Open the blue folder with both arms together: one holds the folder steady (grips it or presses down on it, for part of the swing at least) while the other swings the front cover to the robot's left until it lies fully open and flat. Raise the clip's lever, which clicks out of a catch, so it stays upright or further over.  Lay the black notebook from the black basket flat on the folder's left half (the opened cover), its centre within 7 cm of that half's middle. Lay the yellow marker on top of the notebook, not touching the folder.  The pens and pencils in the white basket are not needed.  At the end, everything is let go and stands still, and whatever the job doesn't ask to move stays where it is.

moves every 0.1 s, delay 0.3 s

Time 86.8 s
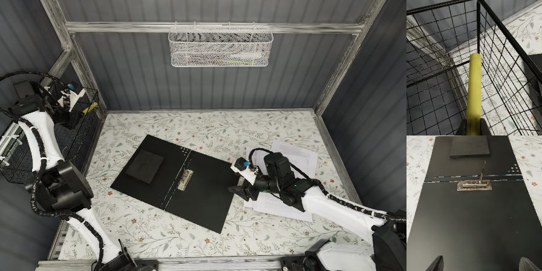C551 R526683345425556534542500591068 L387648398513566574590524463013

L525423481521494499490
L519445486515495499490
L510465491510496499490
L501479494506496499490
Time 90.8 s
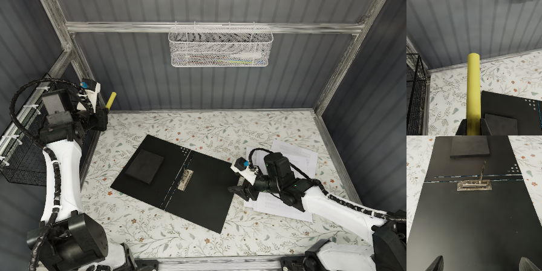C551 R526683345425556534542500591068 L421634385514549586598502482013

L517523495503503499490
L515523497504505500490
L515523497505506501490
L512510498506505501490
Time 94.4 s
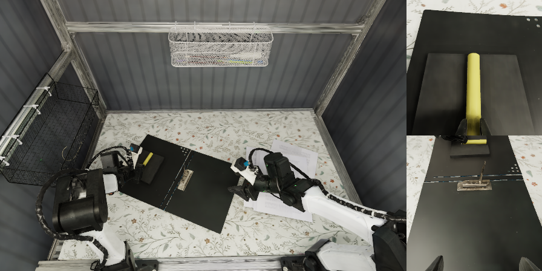C551 R526683345425556534542500591068 L434709379531565570593497462013

L501506495
L501506495
L501506495
L501506495
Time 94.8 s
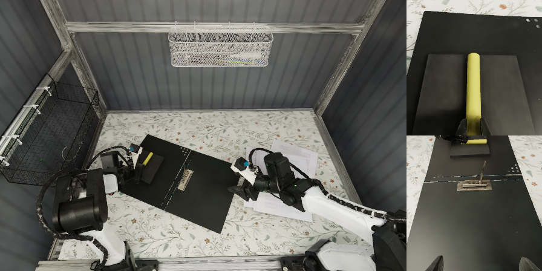C551 R526683345425556534542500591068 L434709379531564570592497462013

L501506495497500500490
L501506495497499499490
L500506495496499499490
L500506495496499499490
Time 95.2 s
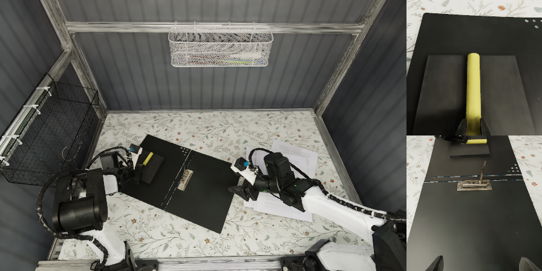C551 R526683345425556534542500591068 L434709379532563571592498461013

L501506496496499499490
L500506496496499499490
L500506496496499499490
L500506496496499499490
L500505497497499499490
L500505497497499500524
L500505497497499500524
L500503498498499500519
L497500501
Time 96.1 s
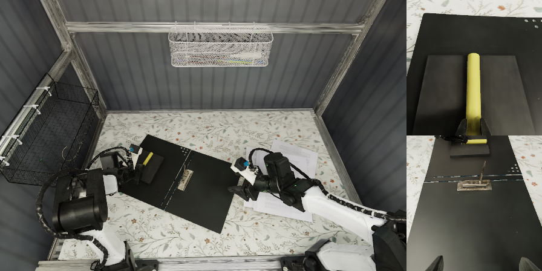C551 R526683345425556534542500591068 L434709378532564570592497461017

L498500501
L497500501
L497500501
L498500501
L496493498
L495486495
L494474490
L494463487
L498449486505500502500
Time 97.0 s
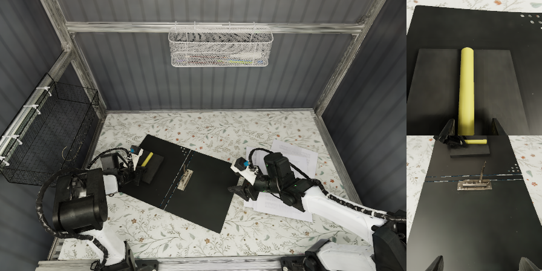C551 R526683345425556534542500591068 L435710377533565568592494460036

L501436489509501503500
L501446497511502503500
L500461504510502503500
L498474511510502503500
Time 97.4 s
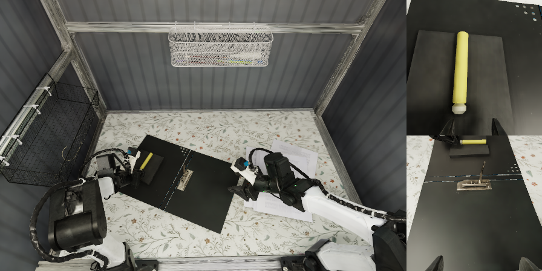C551 R526683345425556534542500591068 L434703368532570563593490464036

L497474515511502503500
L496471519514502504500
L495470520514502504500
L495470521514502504500
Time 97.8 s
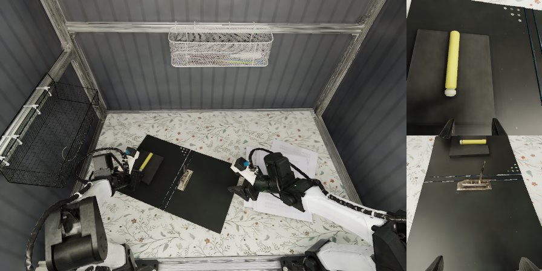C551 R526683345425556534542500591068 L435701364533572561593488464036

L496473519513501503500
L498480513510501502500
L500489507506501501500
L501496503503501500500
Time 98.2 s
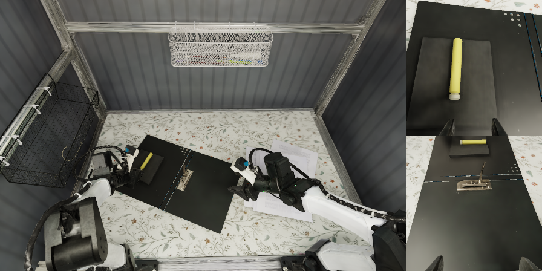C551 R526683345425556534542500591068 L434696368532569565592493463036

hold
hold
hold
L500502499
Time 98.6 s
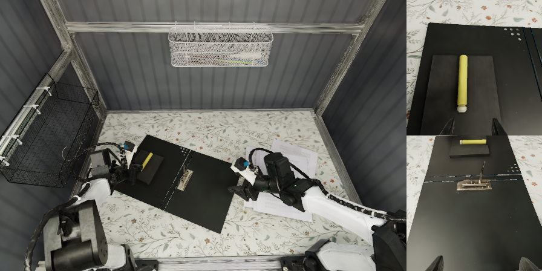C551 R526683345425556534542500591068 L434693370532565569592496461036

L500502499
L500503499
L500502499
L500502499
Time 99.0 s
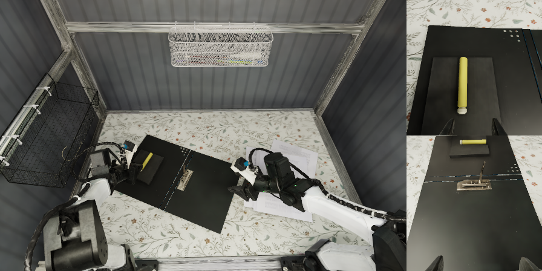C551 R526683345425556534542500591068 L434693370532565569592496461036

L500502499
L500502499
L500502499
L500502499
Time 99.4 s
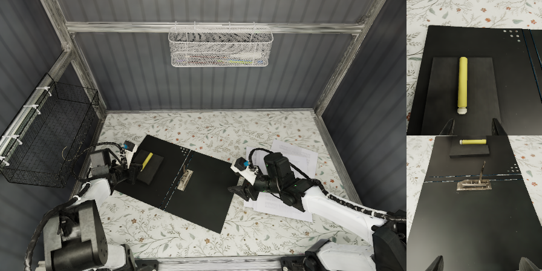C551 R526683345425556534542500591068 L434693370532565569592496461036

L500502499
L500502499
L500502499
L500502499
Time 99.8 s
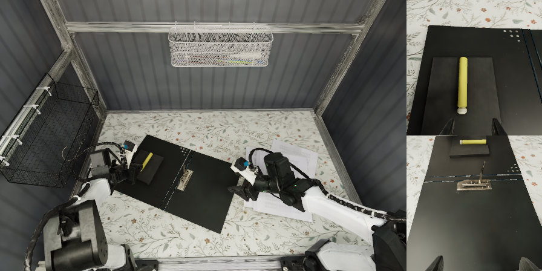C551 R526683345425556534542500591068 L434693370532565569592496461036

L500502499
L500502499
L500502499
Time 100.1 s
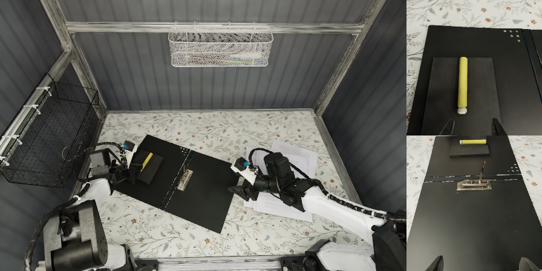C551 R526683345425556534542500591068 L434693370532565569592496461036

L500502499
L500502499
L500502499
L501502499
done
